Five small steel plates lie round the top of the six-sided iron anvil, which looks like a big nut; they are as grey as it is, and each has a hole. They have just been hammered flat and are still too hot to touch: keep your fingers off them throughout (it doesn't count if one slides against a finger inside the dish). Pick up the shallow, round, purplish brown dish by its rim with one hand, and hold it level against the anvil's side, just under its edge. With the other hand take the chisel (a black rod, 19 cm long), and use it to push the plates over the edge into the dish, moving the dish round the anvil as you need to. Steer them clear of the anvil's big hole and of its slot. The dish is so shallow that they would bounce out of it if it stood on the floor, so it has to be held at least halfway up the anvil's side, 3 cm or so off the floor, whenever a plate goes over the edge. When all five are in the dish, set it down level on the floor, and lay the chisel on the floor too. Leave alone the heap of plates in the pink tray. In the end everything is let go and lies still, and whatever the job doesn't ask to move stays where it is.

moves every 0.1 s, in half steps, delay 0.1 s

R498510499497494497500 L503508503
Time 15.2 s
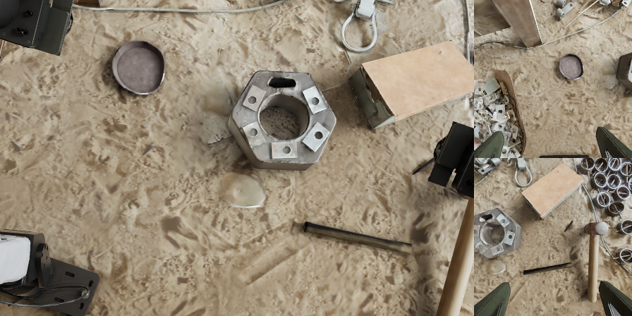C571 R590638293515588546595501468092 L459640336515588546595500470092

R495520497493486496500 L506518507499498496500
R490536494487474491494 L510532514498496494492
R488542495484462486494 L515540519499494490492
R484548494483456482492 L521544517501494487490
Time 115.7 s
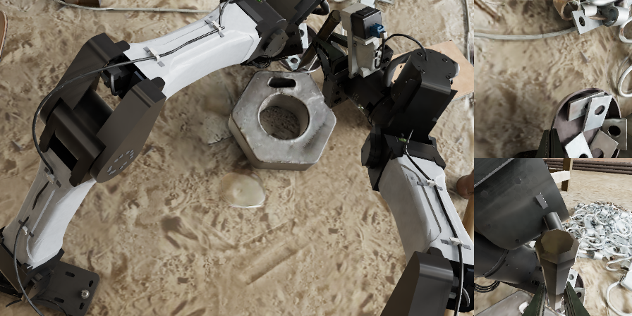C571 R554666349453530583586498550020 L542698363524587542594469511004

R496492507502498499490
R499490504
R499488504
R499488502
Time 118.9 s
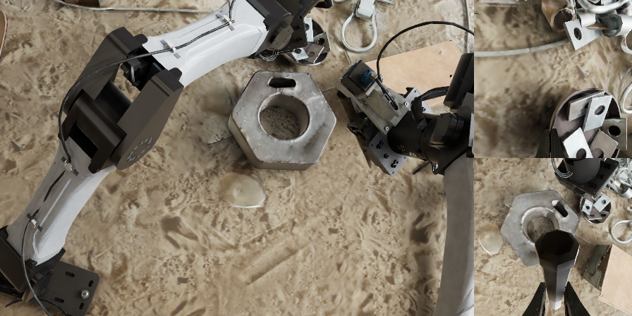C571 R566670315469585541561485578020 L546704370526587542594467510004

R512546437480478458490 L486530508495500505497
R512558429475480459490 L485530506495500505497
R512570420470482458490 L485530506
R513578418466482459490 L485526506
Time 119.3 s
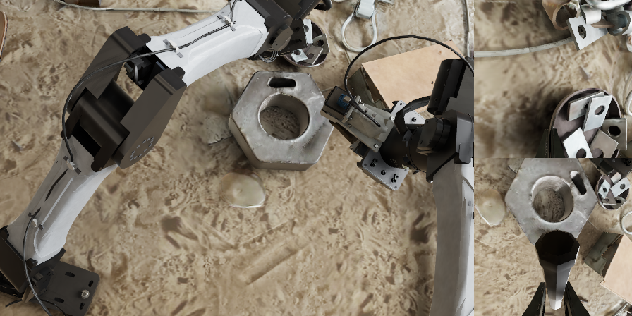C571 R567675308483594531548480586020 L546706370526587542594468510004

R515576417466482457490 L487520506
R517576417466482457490 L485520506
R519574414466484457490 L485520506
R523572413465484455490 L485522506
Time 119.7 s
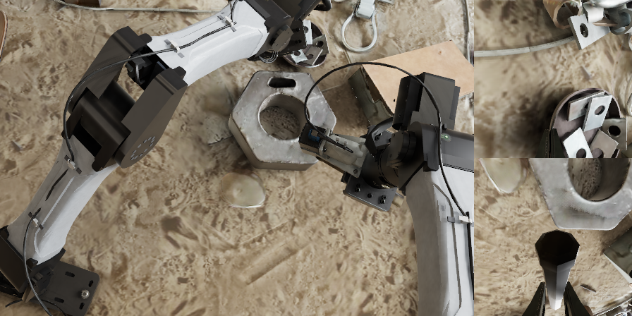C571 R568685299499599516535485592020 L547706370526587542594467510004

R525570417467484455490 L485522506
R528568418467484453490 L485522506
R528568420467486455490 L486520504
R530568426470488456490 L490516501
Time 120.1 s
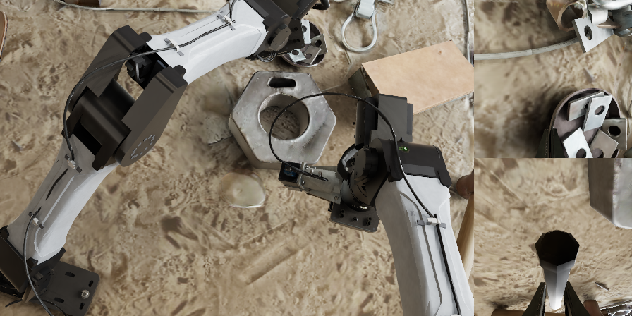C571 R568695290516599503524493597020 L545708371525588541594468510004

R529552438477492467490 L495510497
R527552447481496474490 L498506494
R524554456485500481490 L498506494
R519556456483500484490 L498506494
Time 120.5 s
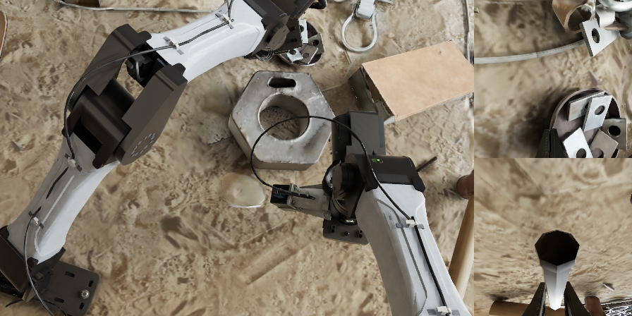C571 R570700288526596502519493598020 L545708371525588541594468510004

R516550452480500487490 L498506494
R515546455480500489490 L499504496
R516544459483502490490
R515544457485502490490
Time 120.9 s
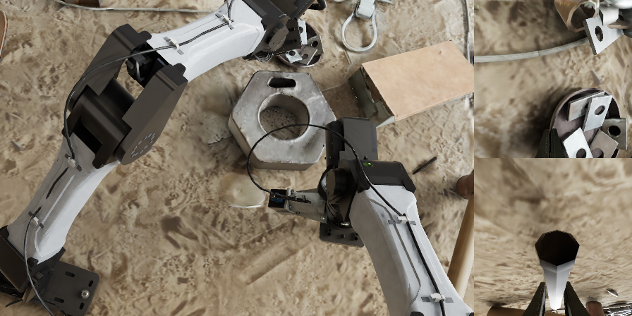C571 R570705288527596501519494598020 L545708371525588541594469510004

R515544455483502490490
R514538453483502490490
R515538455483502490490
R515538455483502490490
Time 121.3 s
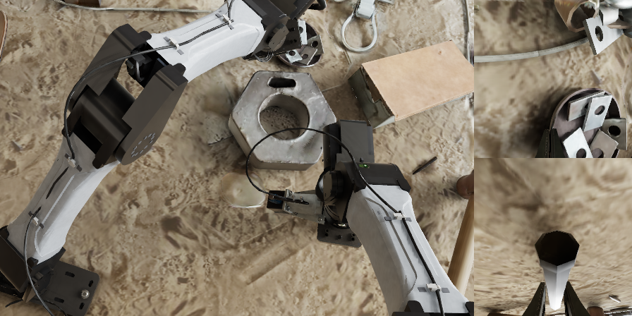C571 R570707287527596501519494598020 L545708371525588541594469510004

R515536455483500490490
R514530453483500490490
R514526453483502490490
R515524455485502490490
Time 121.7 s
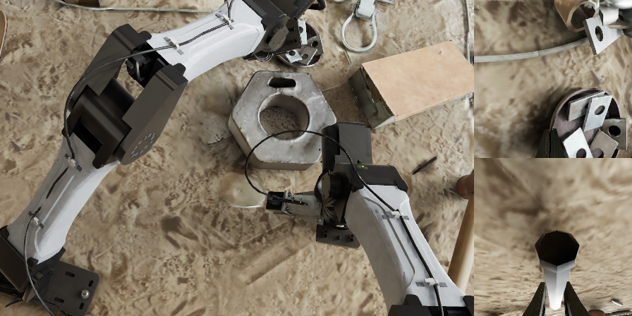C571 R570709287528596500519495598020 L545708371525588541594469510004

R515524455485502490490
R515524455485500490490
R513520463487500491490
R509510479492500494490
R505504488495500497490
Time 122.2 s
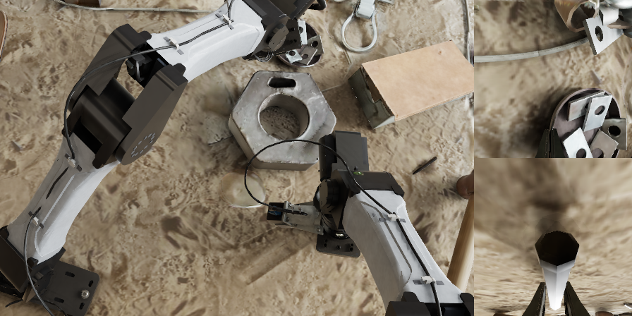C571 R572711282531595495519499598020 L545708371525588541594469510004

R501502496
hold
hold
hold
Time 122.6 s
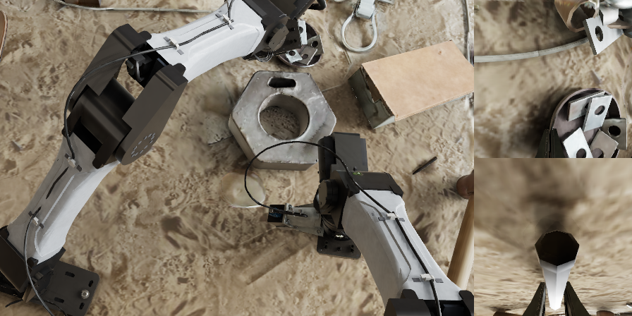C571 R572711282532595495519499598020 L545708371525588541594469510004

hold
R499500498500500500514 L498500499500500500514
R499500498500500500511 L498500499500500500508
R500494500500500500517 L496494499500500500508
R496488499501500502507 L494484500
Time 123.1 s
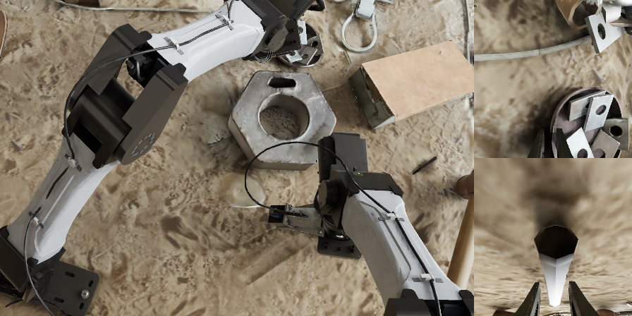C571 R573711282533594494519500598035 L545709371525588541594468510013

R494464500501500504508 L487460499500500500508
R495438505503500503505 L479438497500500500507
R494404518509500504510 L469404500502500499513
R495384526513500503508 L467372509507500496510
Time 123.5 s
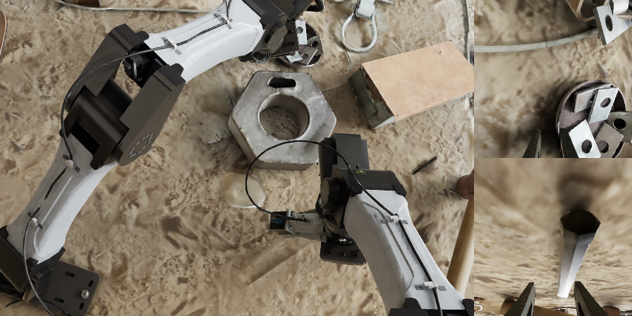C571 R572702278533594488519506598047 L541705368522591536595473512027

R496414530518500504505 L479384516511500493505
R495452528518500504500 L498406523514500490500
R494480516509500504500 L503438518511502493500
R495484514507500504500 L501462512507502496500
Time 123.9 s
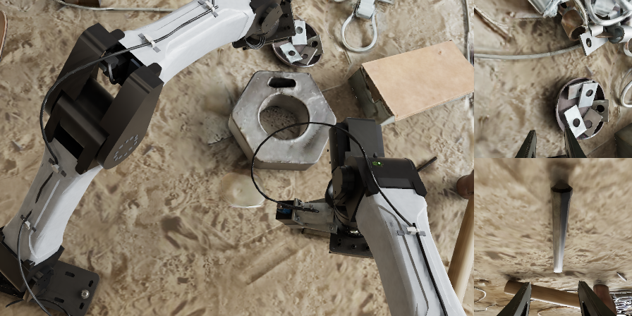C571 R572696280533594492519502598049 L539697369524589538595470512029

R495484514507500504500 L501464512508502498500
R495484514507500504500 L501464512508502498500
R495486512507500504500 L501464512507500496500
R494492508 L499472511505500497500
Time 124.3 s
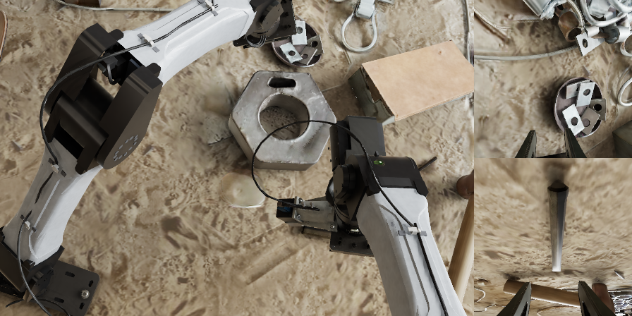C571 R572694281533594494519500598049 L540695370524589539595469511029

R495496505 L498480507
R497500503 L499488502
L500496500
hold
